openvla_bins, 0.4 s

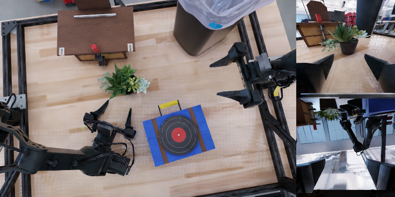R 191 -53 524, -99 15 1, 14 95 -28, 80. L -103 32 663, 33 -87 37, 94 33 -6, 80. Camera 697, 0 -18 -98

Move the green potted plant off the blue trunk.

128 128 128 128 128 128 255 130 123 132 128 128 128 255
